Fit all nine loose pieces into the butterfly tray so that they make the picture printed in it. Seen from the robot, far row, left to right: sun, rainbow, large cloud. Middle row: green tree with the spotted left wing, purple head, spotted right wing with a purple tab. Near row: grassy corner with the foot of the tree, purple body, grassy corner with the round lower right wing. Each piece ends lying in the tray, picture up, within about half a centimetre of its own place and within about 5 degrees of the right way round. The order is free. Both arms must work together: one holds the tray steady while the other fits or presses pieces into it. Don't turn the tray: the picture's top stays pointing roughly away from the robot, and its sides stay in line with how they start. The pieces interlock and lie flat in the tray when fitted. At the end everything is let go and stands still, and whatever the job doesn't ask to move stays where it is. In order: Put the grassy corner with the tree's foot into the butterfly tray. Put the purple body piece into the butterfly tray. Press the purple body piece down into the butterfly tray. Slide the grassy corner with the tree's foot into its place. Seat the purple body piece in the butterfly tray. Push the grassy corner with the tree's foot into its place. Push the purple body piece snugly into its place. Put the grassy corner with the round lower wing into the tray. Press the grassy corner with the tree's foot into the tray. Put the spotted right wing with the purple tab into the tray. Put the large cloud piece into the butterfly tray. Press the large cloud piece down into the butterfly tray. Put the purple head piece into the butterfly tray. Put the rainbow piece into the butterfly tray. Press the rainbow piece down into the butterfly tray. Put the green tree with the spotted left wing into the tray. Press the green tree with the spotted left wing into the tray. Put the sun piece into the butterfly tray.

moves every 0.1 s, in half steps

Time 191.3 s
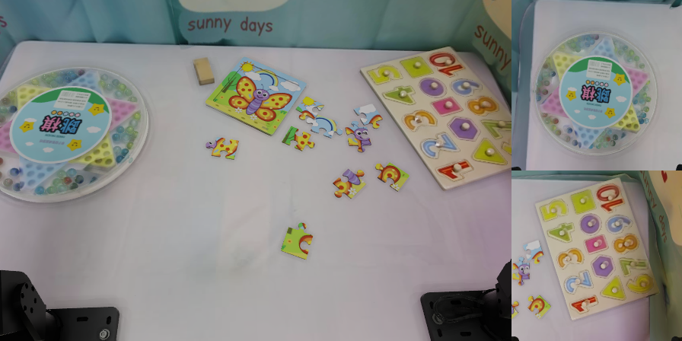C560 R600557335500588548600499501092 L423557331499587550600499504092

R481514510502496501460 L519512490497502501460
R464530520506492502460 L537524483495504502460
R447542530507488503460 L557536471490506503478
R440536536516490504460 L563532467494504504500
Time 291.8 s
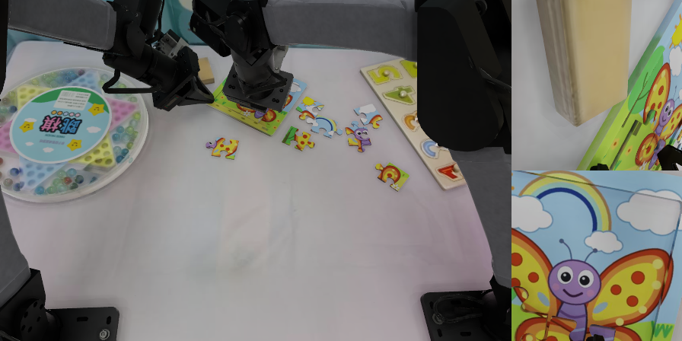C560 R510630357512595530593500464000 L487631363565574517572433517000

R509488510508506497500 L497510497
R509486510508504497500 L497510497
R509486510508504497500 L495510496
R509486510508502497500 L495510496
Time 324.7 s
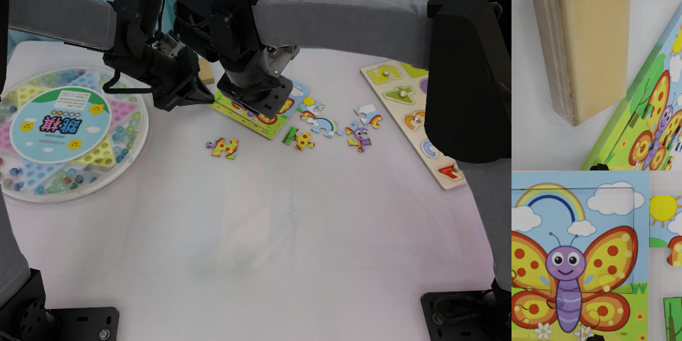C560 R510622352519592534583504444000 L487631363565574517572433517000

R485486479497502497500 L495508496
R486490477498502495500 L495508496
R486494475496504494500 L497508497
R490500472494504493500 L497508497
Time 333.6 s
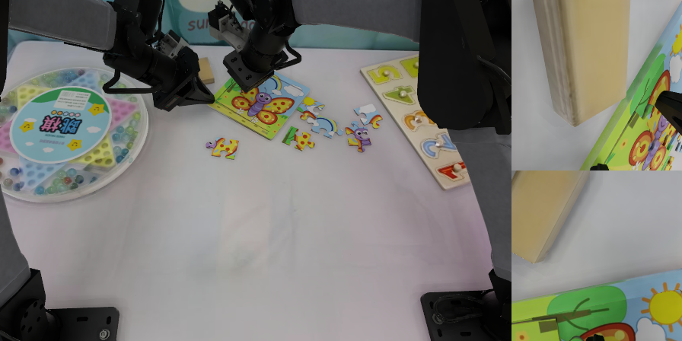C560 R501630372476593526572499570000 L487631363565574517572433517000

L495508496
L495508496497498503500
L495508496
R497500497 L495508496
R491500494 L495508496
R490500492500498500500 L495508496
R490500492 L497508497
R490500492 L497508497
R490500492 L497508497
R492500493 L495508496497498503500
R493500495 L495508496
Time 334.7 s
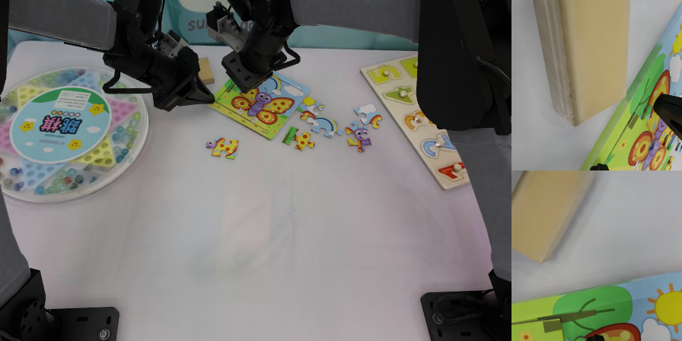C560 R500630371475593526571499570000 L487631363565574517572433517000

R495502496 L495508496497498503500
L495508496497498503500
L495508496
L495508496497498503500
L495508496
L495508496
L495508496
L495508496
L495508496
R500482504503500503540 L495508496
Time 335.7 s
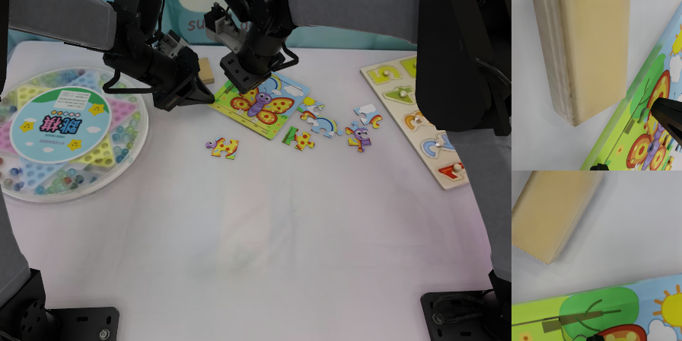C560 R500630371476593526571498570007 L487631363565574517572433517000

R501464509507500505540 L497508497
R494452504506498511535 L497508497
R473438487505492515511 L495508496
R469428470503480514506 L495508496
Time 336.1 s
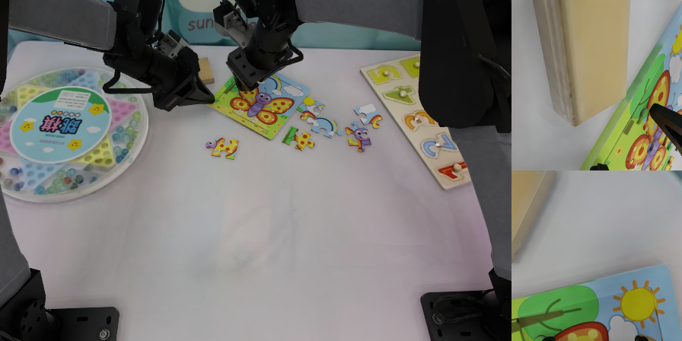C560 R504630374480593530574495567049 L487631363565574517572433517000

R465418453501468513500 L495508496497498503500
R463418422501458513500 L495508496
R467424400501454509500 L495508496
R482436406502460505500 L495508496
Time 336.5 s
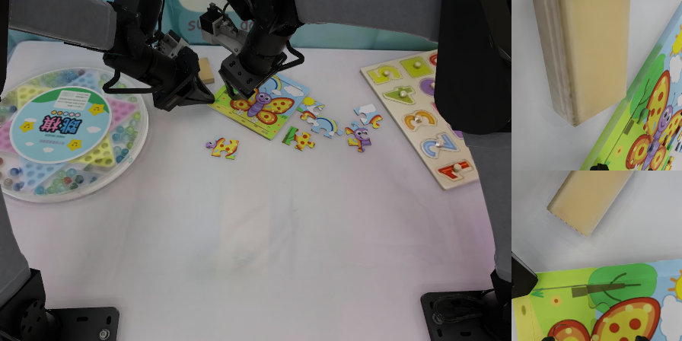C560 R499626364474594523562498578049 L487631363565574517572433517000

R487444415504462506500 L495508496
R494454415504462506500 L497508497
R493456422506464507500 L497508497
R486452423507462509500 L495508496
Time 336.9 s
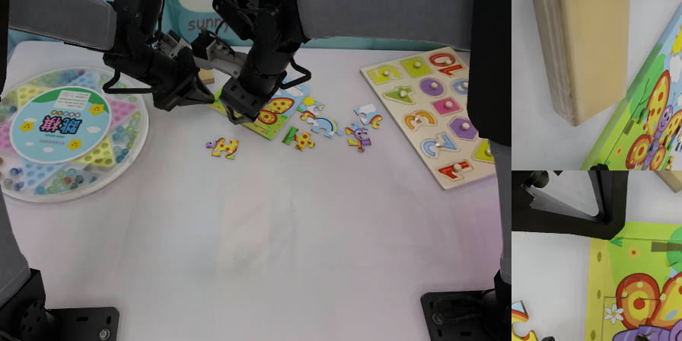C560 R500625350473595516550500587049 L487631363565574517572433517000

R481450425508460512500 L495508496497498503500
R482458423506460511500 L495508496496498505500
R482476432505460509500 L495508496496498505500
R485484453506464511500 L495508496496496505500
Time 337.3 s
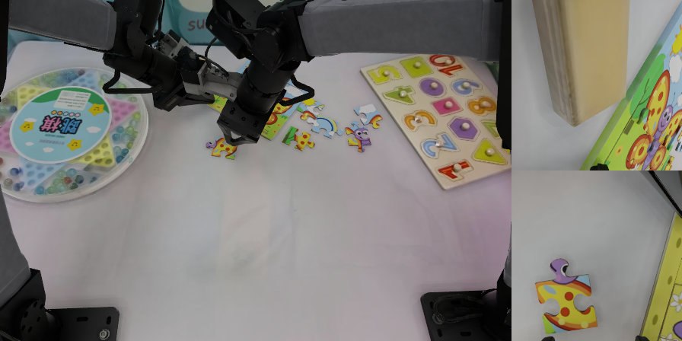C560 R498626339472595510535501594049 L487631363565574517572433516000

R489486469506468511500 L494508498496496505500
R491480479508474512500 L494508498496496505500
R488476487507478514500 L493508497496496505500
R489478491507484514500 L493508497497496503500
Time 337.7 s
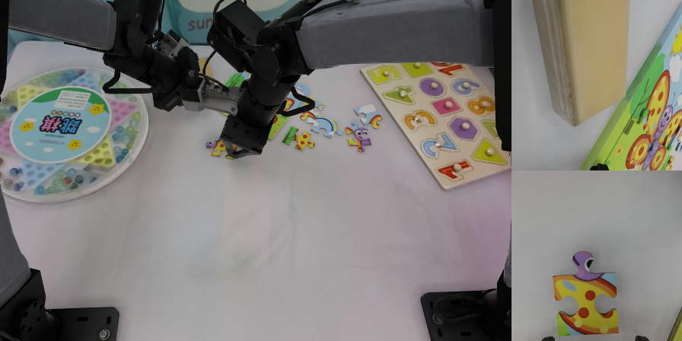C560 R498629335471595507526501597049 L487631363565574517572433516000

R490478494507486514500 L492508499497496503500
R489482495506488511500 L493508497496496505500
R491484496506488511500 L495508496496496505500
R489486495506490511500 L495508496497496503500
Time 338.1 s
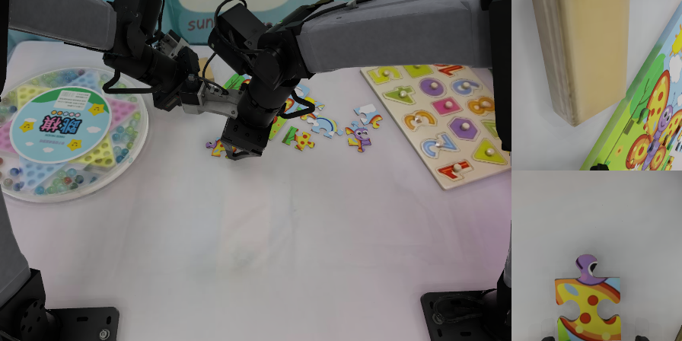C560 R498630335469595507524501597049 L487631363565574517572433516000

R491486494504490510500 L493508497497496503500
R494484493503492508500 L493508497496496505500
R493480495503492508500 L494508498496496505500
R493482495503492508500 L494508498496496505500
R493480495503492508500 L493508497496496505500
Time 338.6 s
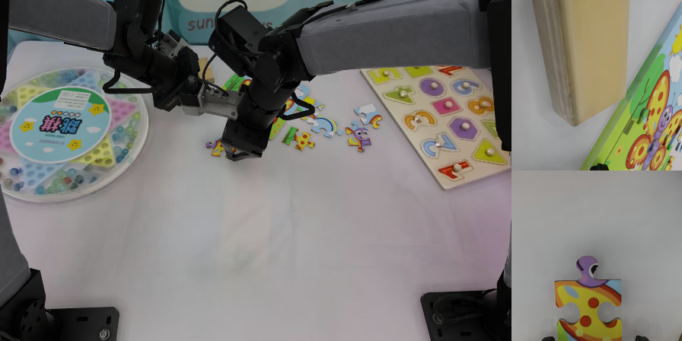C560 R498630335469595507523500597049 L487631363565574517572433516000

R493480495503492508500 L493508497497496503500
R496482494503494508500 L493508497496496505500
R495480496503496508500 L494508498496496505500
R496478500504498506500 L494508498497496503500
